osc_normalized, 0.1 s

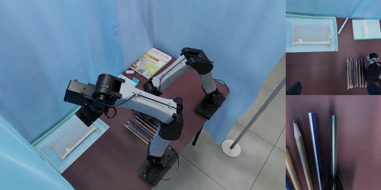R 184 69 14, -1 0 -100, 0 -100 0, 6. L 250 322 336, 51 -12 -85, 0 -99 14, 94. Camera -185 528 1005, 41 -44 -80, -75 -66 -1

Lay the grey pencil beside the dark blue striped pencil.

[-0.002, -0.001, -0.001, 0.000, 0.000, 0.000, 1.00, 0.000, 0.000, 0.000, 0.000, 0.000, 0.000, -1.00]
